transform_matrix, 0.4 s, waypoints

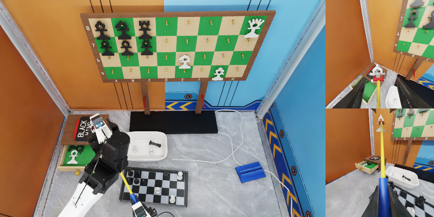R 200 101 223, 86 52 -2, 52 -86 3, 18. L 405 223 432, 83 53 -18, 53 -85 -1, 65. Camera 4 -18 1129, 57 1 -82, 1 -100 -1
right matrix: 0.003 0.517 0.856 0.200 0.036 -0.856 0.516 0.101 0.999 0.029 -0.021 0.223; gripper: 0.018
left matrix: 0.158 0.534 0.831 0.405 0.083 -0.845 0.528 0.223 0.984 -0.014 -0.178 0.432; gripper: 0.065

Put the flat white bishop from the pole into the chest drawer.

right matrix: 0.003 0.517 0.856 0.200 0.037 -0.856 0.516 0.101 0.999 0.030 -0.021 0.223; gripper: 0.000
left matrix: 0.168 0.529 0.832 0.419 0.083 -0.848 0.523 0.234 0.982 -0.019 -0.186 0.422; gripper: 0.060
